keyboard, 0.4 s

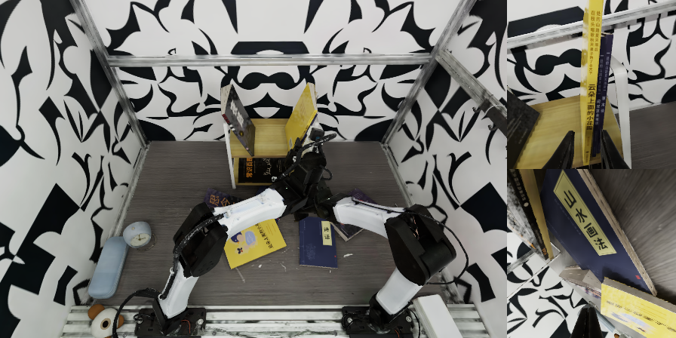R 100 805 473, -63 69 36, 25 62 -74, 0. L 155 580 565, 7 6 100, 98 21 -8, 23. Camera 891, 0 78 62, 100 0 0

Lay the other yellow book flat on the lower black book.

L> s6 x1
